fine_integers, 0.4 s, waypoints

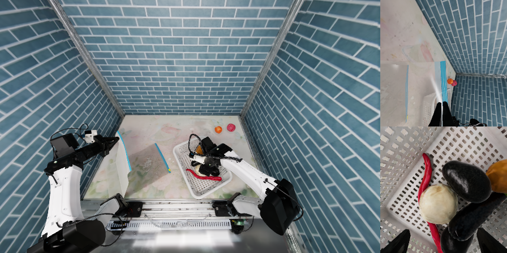R 204 -152 108, 10 20 -97, 92 -39 2, 81. L 286 325 285, 80 -45 -40, 24 -37 90, 3. Camera -57 -61 801, 64 -1 -77, -1 -100 1
20433,-15161,10812,-25110,-16671,-3028,8087,28625,32519,28532,18868,8602,8082,279

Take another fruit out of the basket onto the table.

19283,-15000,10993,-24672,-16980,-2874,8150,28630,32517,28539,18878,8605,8089,0
